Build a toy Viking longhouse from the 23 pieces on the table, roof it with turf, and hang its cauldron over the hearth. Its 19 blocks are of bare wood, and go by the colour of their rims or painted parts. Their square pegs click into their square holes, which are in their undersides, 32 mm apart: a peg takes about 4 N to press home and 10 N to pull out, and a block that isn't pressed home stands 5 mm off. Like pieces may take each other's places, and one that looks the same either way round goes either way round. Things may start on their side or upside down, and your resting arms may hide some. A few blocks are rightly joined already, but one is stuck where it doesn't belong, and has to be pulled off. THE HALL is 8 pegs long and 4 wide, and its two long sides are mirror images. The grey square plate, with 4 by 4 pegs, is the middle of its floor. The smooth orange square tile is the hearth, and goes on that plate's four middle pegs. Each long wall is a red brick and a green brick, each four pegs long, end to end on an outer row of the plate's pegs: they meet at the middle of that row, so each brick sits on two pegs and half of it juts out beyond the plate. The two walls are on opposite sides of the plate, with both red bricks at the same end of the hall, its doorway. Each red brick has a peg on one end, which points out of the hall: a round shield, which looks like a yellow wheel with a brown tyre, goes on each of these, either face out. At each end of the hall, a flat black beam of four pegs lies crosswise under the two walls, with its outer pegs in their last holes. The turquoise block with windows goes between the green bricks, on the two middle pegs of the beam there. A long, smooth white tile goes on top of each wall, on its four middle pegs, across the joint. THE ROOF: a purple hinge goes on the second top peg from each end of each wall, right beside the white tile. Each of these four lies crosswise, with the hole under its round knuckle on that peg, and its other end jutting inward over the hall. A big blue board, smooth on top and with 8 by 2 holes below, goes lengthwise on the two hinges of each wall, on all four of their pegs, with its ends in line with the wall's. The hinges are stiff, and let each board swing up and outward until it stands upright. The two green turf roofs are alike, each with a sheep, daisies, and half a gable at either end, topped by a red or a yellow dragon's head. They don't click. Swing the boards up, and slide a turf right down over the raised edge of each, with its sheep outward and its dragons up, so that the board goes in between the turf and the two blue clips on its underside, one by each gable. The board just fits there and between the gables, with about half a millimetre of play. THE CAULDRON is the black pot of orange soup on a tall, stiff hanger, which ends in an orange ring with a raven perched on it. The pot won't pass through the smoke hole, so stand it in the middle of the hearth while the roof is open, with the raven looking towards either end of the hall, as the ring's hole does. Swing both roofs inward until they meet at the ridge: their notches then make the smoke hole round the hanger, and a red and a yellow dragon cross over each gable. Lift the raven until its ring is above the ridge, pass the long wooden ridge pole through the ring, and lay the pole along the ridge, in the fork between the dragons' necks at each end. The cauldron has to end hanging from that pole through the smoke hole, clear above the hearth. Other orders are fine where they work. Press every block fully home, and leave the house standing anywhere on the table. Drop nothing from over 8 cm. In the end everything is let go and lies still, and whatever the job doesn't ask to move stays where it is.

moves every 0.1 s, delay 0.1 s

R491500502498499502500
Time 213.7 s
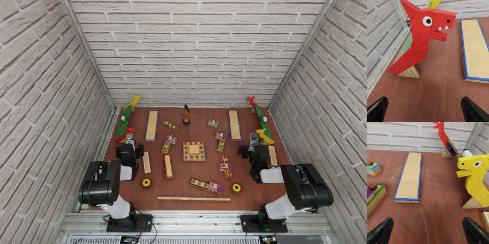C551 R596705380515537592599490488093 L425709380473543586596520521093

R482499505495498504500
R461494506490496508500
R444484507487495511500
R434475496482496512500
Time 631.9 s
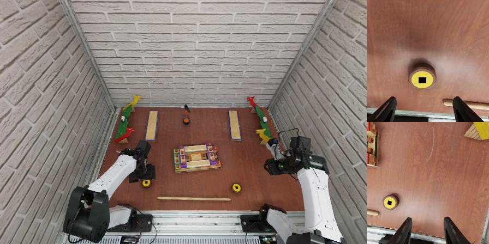C551 R601683334494592539598499518044 L453711330503600502599497515071

R499498505504501501500 L496503497498500503500
R499498505504501501500 L496503497498500503500
R499498505504501501500 L497502497498500502500
R499498505504501501500 L498501498
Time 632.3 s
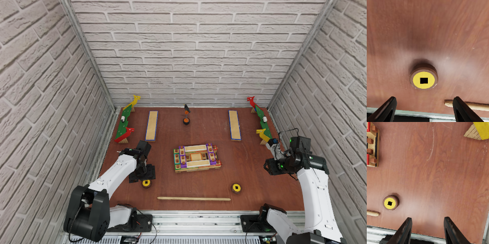C551 R601683334494592539598499517044 L453712330501600501599499515071

R499498505504501501500 L499500498
R499498504504501501500 L499500498
R499498504504501501500 L499500498
R499498504503501501500 L499500498
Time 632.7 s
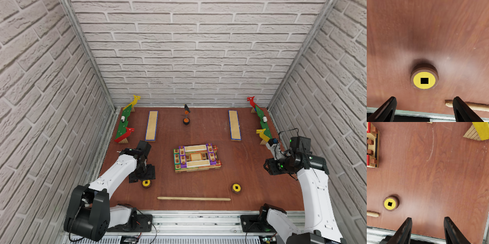C551 R600683335494591540599499517044 L453712329501600501599499515071

R499499504 L499500498
R500499503 L499500498
R500499503 L499500498
R499499503
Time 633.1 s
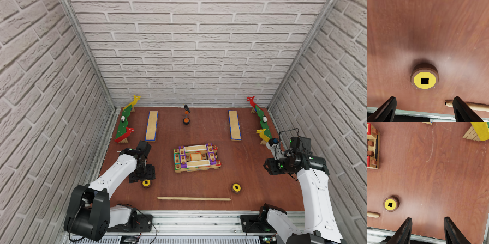C551 R600683335494591540599500517044 L453712329500600500599500515071

R500499503
R500499503
R500499503
R500499503
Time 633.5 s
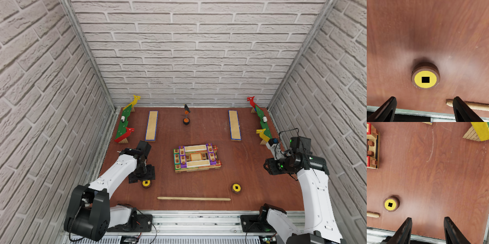C551 R600683335494591541599500517044 L452712329500600500599500515071

R500499503
R500499503
hold
hold
hold
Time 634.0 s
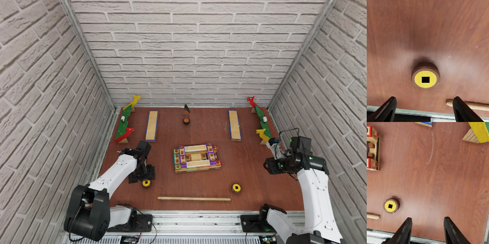C551 R600682336493591542599500516044 L452712329500600500599500515071

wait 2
L500506501
L500511501
L500520501
L501523502
L501522504
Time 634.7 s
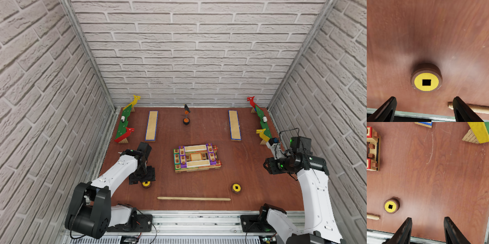C551 R600682336493590542599500516044 L452716328499600497599501515071

L502516507504500500500
L502513508504500500500
L502511507504500500500
L501511506503499499500
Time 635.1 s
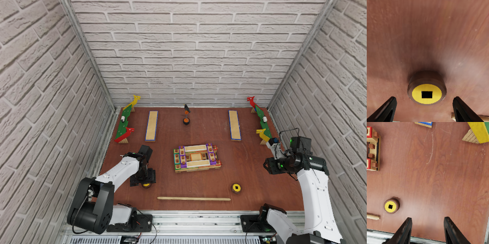C551 R600682336493590542599500516044 L452721328499600498599501515071

L501511504
L501510504
L501509504
L501508504
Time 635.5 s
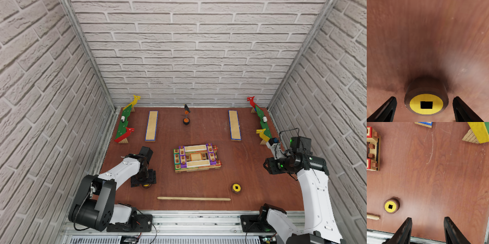C551 R600682336493590542599500516044 L452724328499600498599501515071

L501506504
L501504503
L501502503
L501501502
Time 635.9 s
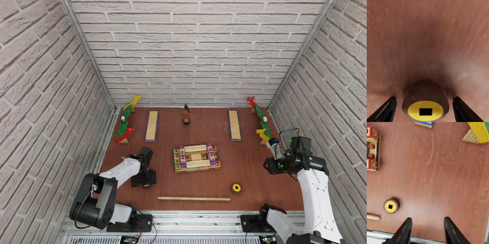C551 R600682336493590542599500516044 L452725328499600499599501515071

L501501502
L500501501
L500502502501499500460
L500502502501499500460
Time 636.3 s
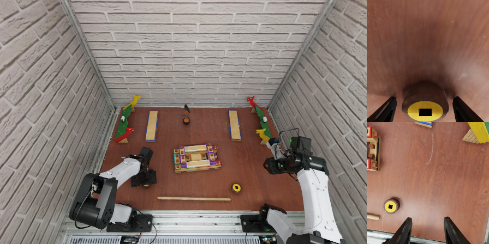C551 R600682336493590542599500516044 L452725329499600499599501515062

L500501501501500500460
L500501501501500500460
L500501501501500500460
L500501501501500500460
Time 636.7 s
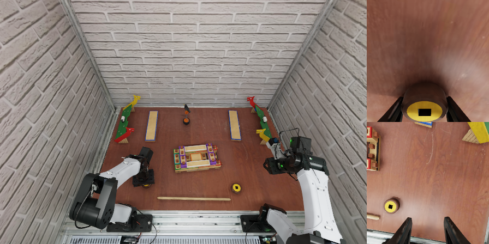C551 R600682336493590542599500516044 L452725329499600500599501515051

hold
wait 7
R493497504502494500540 L500497501
R487494509505488500540 L500494501
R469484518511475500527 L501481502
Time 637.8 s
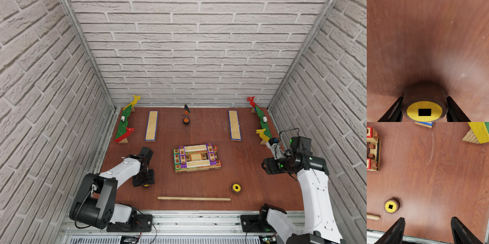C551 R600682336493590542599500517073 L452725329499600500599501515051

R453475526516463500506 L502469503502500499490
R438465528522452500500 L513452512509500494490
R431457529526448500500 L523442521516501488490
R426453526529446501500 L538434526525503480490
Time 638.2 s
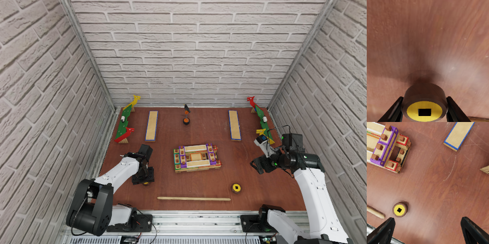C551 R586678341475584548586497550089 L454718331501600505599498515051

R423453523530446502500 L550431529530505473490
R422456525530448504500 L559428533532508469490
R422459529531450505500 L564424539533509466490
R419463531531453506500 L568421548533511466490
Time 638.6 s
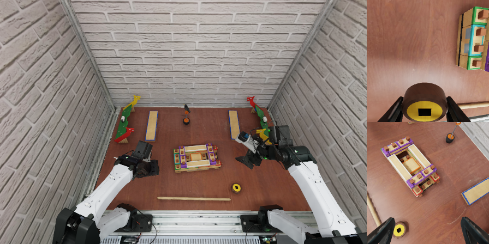C551 R563667348447572545549482585089 L466700338522592532597475505051

R416466531532454507500 L571418552533513466490
R413468524533455509500 L570414549533514466490
R412469519533456511500 L568412545532515467490
R415473510531461512500 L556421533528513472490
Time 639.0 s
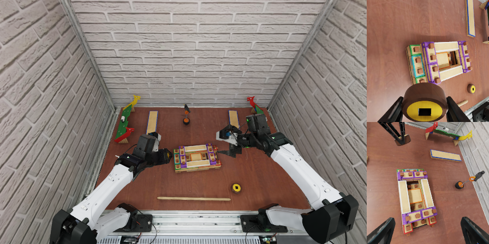C551 R538663355425559531509463592089 L484684350549571550586450486051

R419476505529464512500 L544429524524511477490
R434482502524474511500 L529444515518508483490
R447486502519482509500 L519456510513506488490
R464488503513490507500 L513465507510504491490
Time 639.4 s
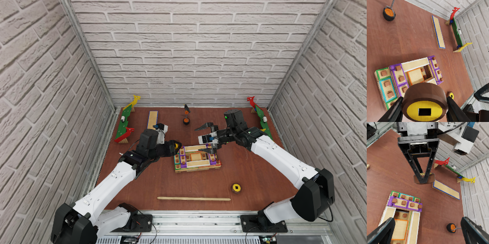C551 R515661356413547514483444581089 L494672356564553555575440472051

R474490505509494505500 L511470506508504493490
R482491506506497504500 L510472505508504494490
R486491505505498503500 L509473504507504494490
R489491503504498502500 L509473504507504494490
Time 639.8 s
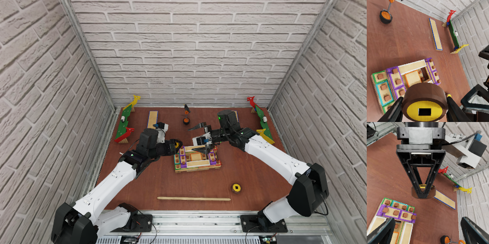C551 R509661357411543512481438576089 L495671357565552556574439470051

R491492503503498502500 L509472504508504494490
R492493503503499501500 L509472505508503494490
R492494503503499501500 L508473505508503495490
R492494502 L508473505507503495490
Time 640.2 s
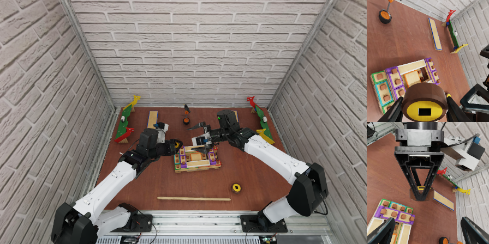C551 R508661357410542512481437575089 L495671357565551556573439470051

R492494502 L508473504507503495490
R493494502 L508473504507503495490
R493494503 L508475504507503495490
R493494503 L508475504507503495490
